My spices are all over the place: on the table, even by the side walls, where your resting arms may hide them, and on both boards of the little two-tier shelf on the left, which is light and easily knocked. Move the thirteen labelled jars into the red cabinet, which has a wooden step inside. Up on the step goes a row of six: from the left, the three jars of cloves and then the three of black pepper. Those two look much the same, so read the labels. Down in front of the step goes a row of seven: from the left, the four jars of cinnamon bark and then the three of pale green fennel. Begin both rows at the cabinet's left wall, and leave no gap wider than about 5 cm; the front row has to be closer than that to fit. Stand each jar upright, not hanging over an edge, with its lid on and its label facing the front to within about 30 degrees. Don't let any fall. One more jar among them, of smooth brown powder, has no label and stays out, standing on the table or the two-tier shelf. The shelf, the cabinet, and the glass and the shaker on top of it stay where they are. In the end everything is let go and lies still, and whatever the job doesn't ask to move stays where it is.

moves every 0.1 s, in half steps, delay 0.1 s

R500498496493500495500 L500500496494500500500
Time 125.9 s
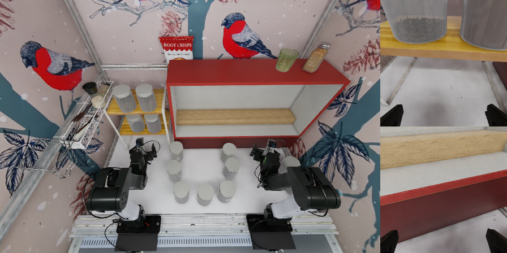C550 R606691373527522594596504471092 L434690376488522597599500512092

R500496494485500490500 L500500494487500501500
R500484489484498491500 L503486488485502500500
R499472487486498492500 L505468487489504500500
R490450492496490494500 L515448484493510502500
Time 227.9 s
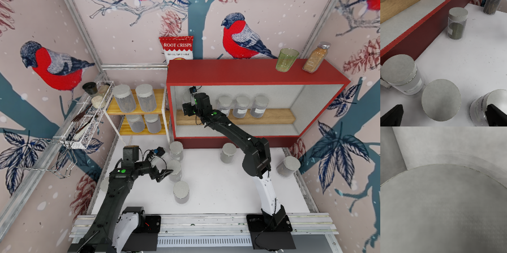C550 R498650422460535585591501542080 L474673337574551544552499414092

R490556520490496492500
R492560510488496491500
R492560503488496491500
R491562501490496492500
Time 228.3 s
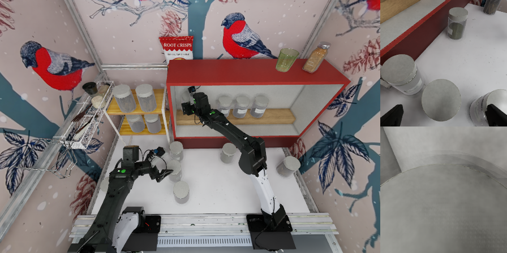C550 R497652424460535585591501542080 L474673337574551544552499414092

R489566500490496492500
R487572499488496491500
R487572499488496491500
R489566500490496492500
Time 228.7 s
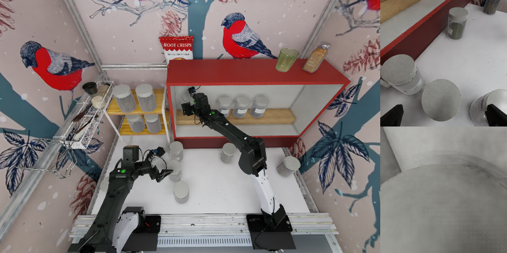C550 R497653424461536585591501542080 L474673337574551544552499414092

R493566502490496492500
R493564502490496492500
R491560501490496492500
R490554503491496494500
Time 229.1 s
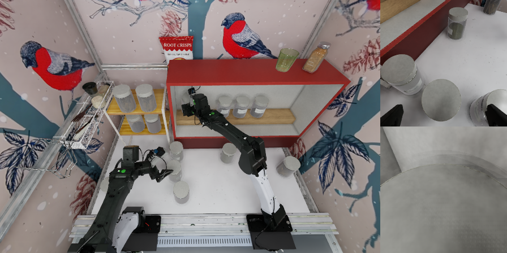C550 R497655424461537584591501542080 L474673337574551544552499414092

R490554503491496494500
R493550502491496494500
R494540500493498495500
R496522499
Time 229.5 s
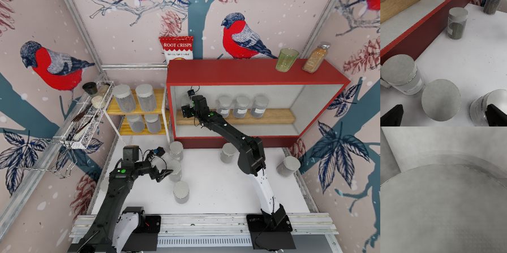C550 R497660425461540583591500542080 L474673337574551544552499414092

R498504499
R499496497
hold
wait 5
R499498497500498500514
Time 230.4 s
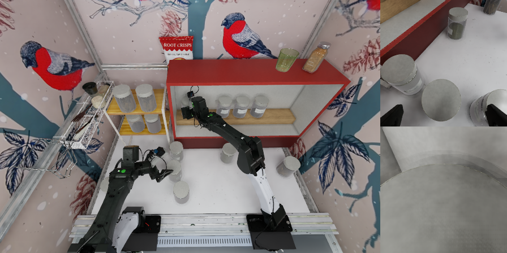C550 R496662425461541583591500543080 L474673337574551544552499414092

R499498497500498500512
R501498498500500500509
hold
hold
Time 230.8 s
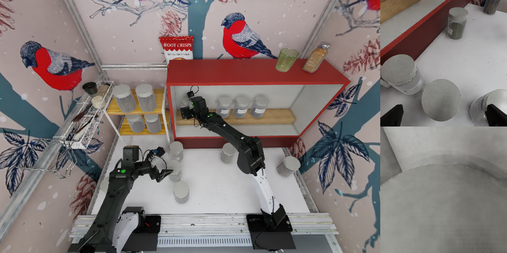C550 R496662425461541583590500543091 L474673337574551544552499414092

hold
R507474483505500504500 L477488519502482501500
R513448467510500508500 L457478539504466500500
R524428445510500508500 L434468551506452500500
R528392434513498510500 L423460558509444499500
R523376425516494513500 L417458557509442499500
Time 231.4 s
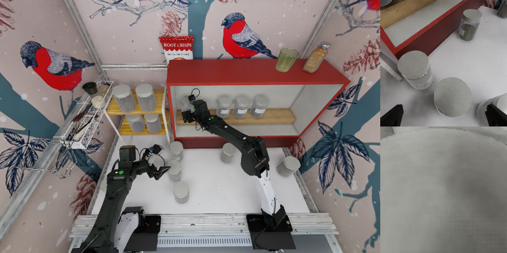C550 R499664419461544581590499543091 L468672341567551554563499423092

R520388422516488513500 L415452557510440497500
R512428415513476510500 L411450555512440498500
R505466412509464504500 L410446554513440499500
R502496413508456501500 L408446554513440499500
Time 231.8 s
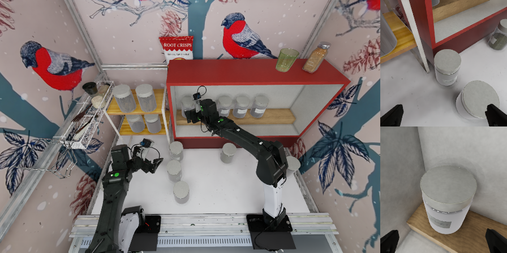C550 R503651405453537580586500551091 L454668349547549573584500446092

R500506414508452501500 L406448553513442499500
R499510416507450503500 L405448550513442499500
R498508419509450504500 L405450549511442500500
R498506424510450506500 L406448547513444501500
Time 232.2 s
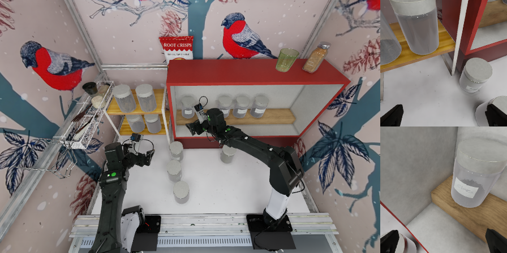C550 R503659390435539565571500570091 L442663355526547584596500471092

R497510421510450506500 L405446544513444501500
R498512419510448506500 L414458537511450500500
R496514417510448506500 L427468533507456498500
R498514418510450506500 L450474523506468500500
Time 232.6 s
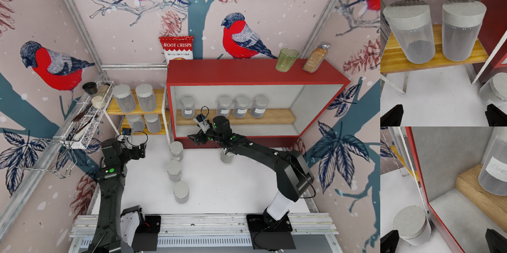C550 R503666378421539548553501585091 L432661360507547588600500492092

R498516418510450508500 L466474516506478500500
R501518416510450508500 L477470510509486504500
R503520417510450508500 L483470510509490504500
R505522416510450508500 L486472509509492504500
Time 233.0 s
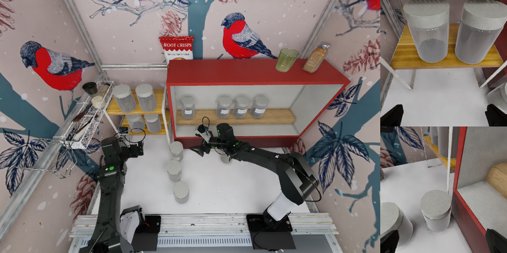C550 R504672367413537531534501594091 L429661361502548588600499499092

R505522416509452510500 L487472510509494504500
R506528419505452509500 L490476509507496503500
R507536423502452507500 L495484507506498502500
R505536422500452506500 L497494503
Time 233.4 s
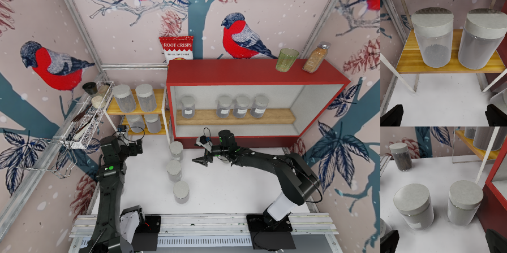C550 R504679354407535511512500599091 L428658362499545589600500501092

R506544419497452507500
R507556412493454506500
R508562409491454505500
R510558409491456505500
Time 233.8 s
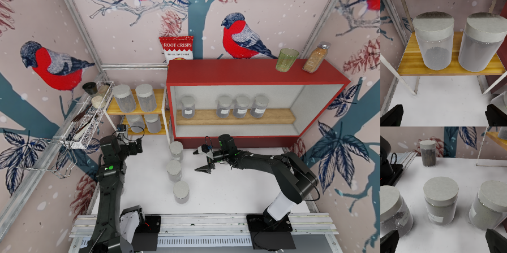C550 R505684343405532491491500600091 L427657362499544590600501501092

R508554410491458505500
R507538429492468503500
R505536438490472503500
R506534442488476502500
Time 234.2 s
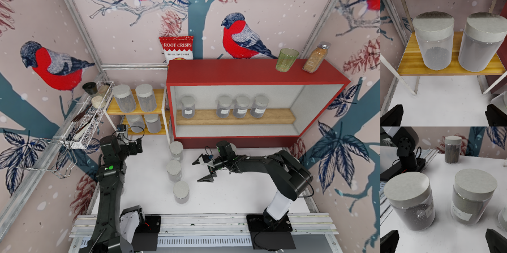C550 R506691332408529474473500596091 L427657362499544590600500501092

R506538442486476499500
R508536447486480497500
R502530458490484498500
R500528463490486498500
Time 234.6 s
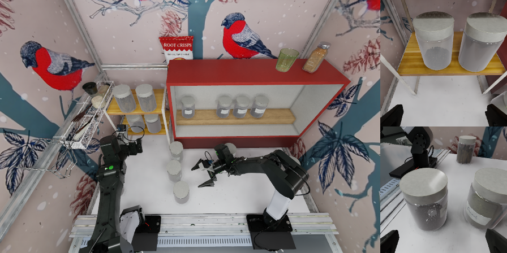C550 R506694326410528467466500594091 L427657362499544590600500501092

R495530468490488498500
R496526473492490499500
R495522474494490498500
R494520476494490498500
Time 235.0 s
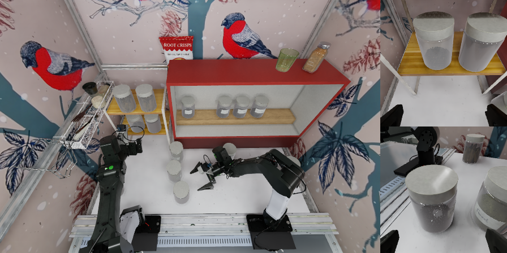C550 R504697323411528463461500592091 L427657362499544590600500501092

R495520479494492498500
R498518484493494497500
R501514487493496497500
R503514488491496496500
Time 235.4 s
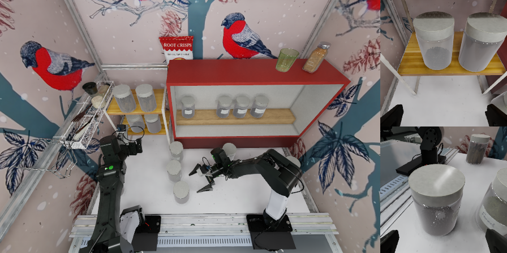C550 R503698322412527461459498591091 L427657362499544590600500501092

R504514489491496496500
R504516489489496496500
R504516489489496496500
R504512489491496496500
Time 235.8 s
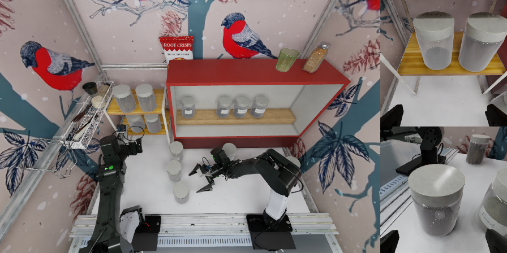C550 R503699321412527461459498591091 L427657362499544590600501501092

R504506491493498497500
R503502493494498498500
R501502496
hold
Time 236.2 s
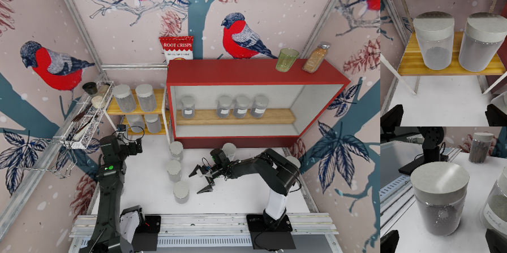C550 R503700320413527459458501591091 L427657362499544590600501501092

hold
hold
hold
hold
